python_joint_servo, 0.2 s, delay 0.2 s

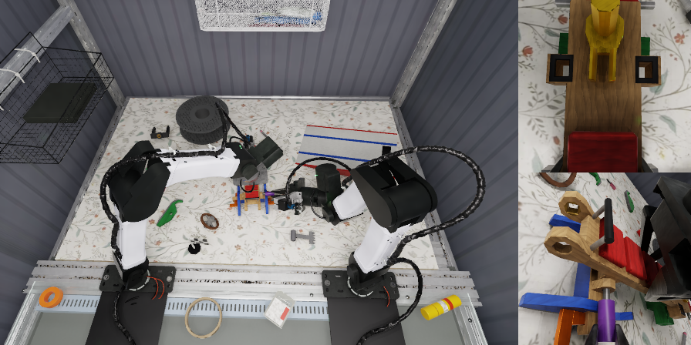R joints 21 98 18 48 -47 -73, 256 -75 48, 28 89 -35, 70 6 71, 12. L joints -52 113 80 -38 -23 -53, 318 2 56, 49 1 -87, 8 -100 4, 48. Camera -189 -47 818, 56 3 -83, 3 -100 -1
right.servo_j([0.367, 1.704, 0.321, 0.842, -0.829, -1.282])
right.gripper.move(0.012)
left.servo_j([-0.914, 1.967, 1.394, -0.667, -0.399, -0.932])
left.gripper.move(0.048)

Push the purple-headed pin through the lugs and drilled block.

right.servo_j([0.373, 1.715, 0.333, 0.833, -0.849, -1.283])
right.gripper.move(0.009)
left.servo_j([-0.925, 1.964, 1.396, -0.702, -0.412, -0.946])
left.gripper.move(0.005)
